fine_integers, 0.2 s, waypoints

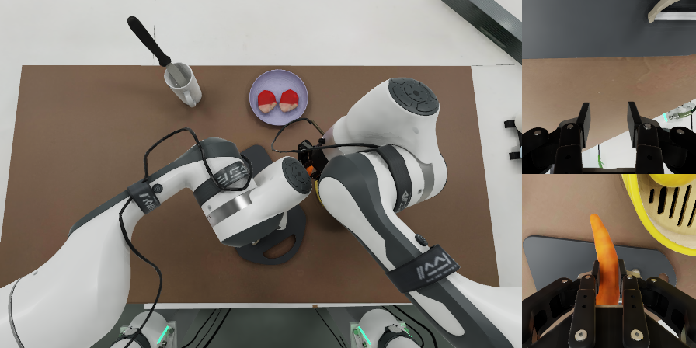R 534 -120 138, -16 20 -97, -78 -62 0, 24. L 391 112 102, -32 49 -81, -86 -51 3, 38. Camera 459 6 746, 12 0 -99, -1 -100 0
53352,-12047,13848,-27115,13052,3577,2362,39094,11237,10171,-23831,13674,7988,3791

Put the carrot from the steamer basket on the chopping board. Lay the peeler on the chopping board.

53310,-12068,13859,-27115,13066,3572,3,38982,20381,12092,-23843,13586,7666,3788
